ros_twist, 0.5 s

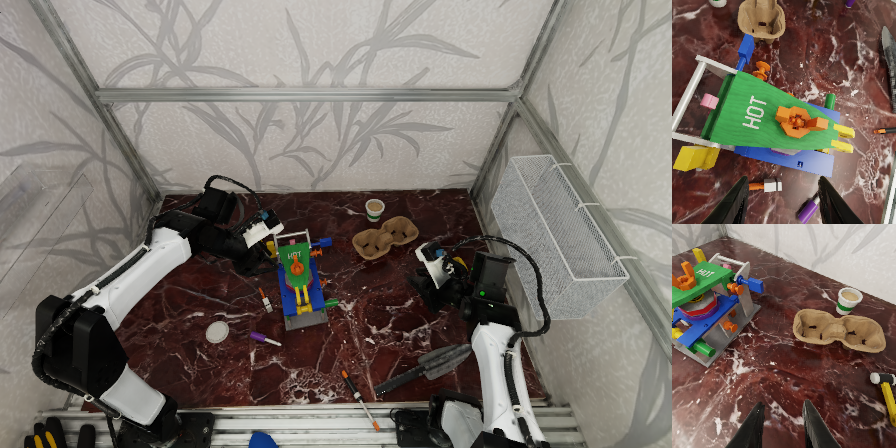R 282 -259 201, 67 55 -50, 64 -77 1, 30. L 329 86 200, 16 -62 -76, -88 -44 18, 50. Camera -121 -72 892, 63 0 -78, -1 -100 0

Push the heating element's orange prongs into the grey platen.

right_twist: {linear: {x: 0.000, y: 0.000, z: 0.000}, angular: {x: 0.00, y: 0.00, z: 0.00}}
right_gripper: {position: 0.030}
left_twist: {linear: {x: -0.012, y: 0.071, z: -0.057}, angular: {x: 0.08, y: 0.44, z: 0.57}}
left_gripper: {position: 0.037}
